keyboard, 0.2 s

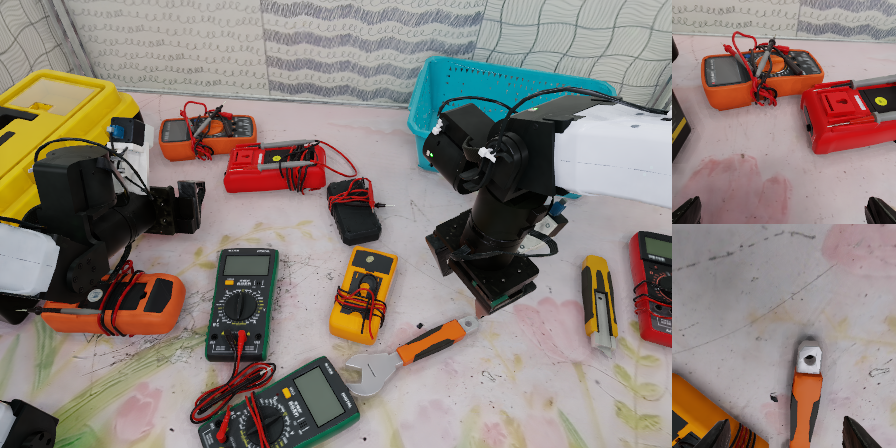R 169 474 309, 1 100 7, 49 6 -87, 65. L -237 467 475, 17 40 90, 98 -8 -16, 93. Camera 560, 1 75 66, 100 -1 0

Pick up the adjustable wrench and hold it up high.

R> a3 f4 s3 k1 e1 j1 x1
